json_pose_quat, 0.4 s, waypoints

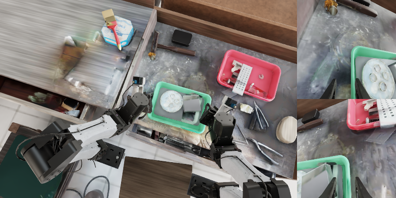R 319 -139 36, 79 21 -58, 0 -94 -33, 32. L 285 130 36, 76 -17 -63, 6 -94 33, 31. Camera 29 39 892, 27 9 -96, 33 -94 0
{"right": {"position": [0.319, -0.139, 0.036], "rotation": [0.153, -0.886, 0.074, -0.431], "gripper": 0.032}, "left": {"position": [0.285, 0.130, 0.036], "rotation": [0.140, 0.896, 0.098, 0.409], "gripper": 0.031}}

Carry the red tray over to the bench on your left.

{"right": {"position": [0.315, -0.130, 0.035], "rotation": [0.178, -0.887, 0.065, -0.421]}, "left": {"position": [0.283, 0.131, 0.035], "rotation": [0.141, 0.897, 0.095, 0.409], "gripper": 0.032}}
